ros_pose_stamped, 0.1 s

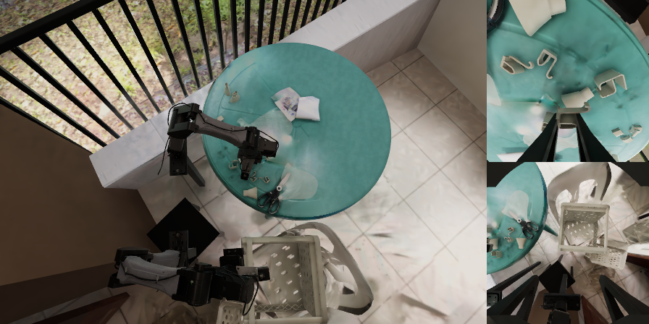R 274 -268 314, 44 3 -90, 3 -100 -2, 92. L 336 161 75, 2 0 -100, -95 30 -2, 25. Camera 279 -166 1180, 2 27 -96, 100 -7 0
right_pose: {position: {x: 0.2745, y: -0.2682, z: 0.3140}, orientation: {x: -0.974, y: -0.012, z: -0.228, w: 0.013}}
right_gripper: {position: 0.0920}
left_pose: {position: {x: 0.3357, y: 0.1614, z: 0.0750}, orientation: {x: -0.590, y: 0.808, z: -0.005, w: 0.008}}
left_gripper: {position: 0.0253}

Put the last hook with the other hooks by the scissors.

right_pose: {position: {x: 0.2744, y: -0.2682, z: 0.3141}, orientation: {x: -0.973, y: -0.011, z: -0.228, w: 0.013}}
left_pose: {position: {x: 0.3657, y: 0.1460, z: 0.0736}, orientation: {x: -0.518, y: 0.856, z: 0.003, w: 0.004}}
left_gripper: {position: 0.0000}
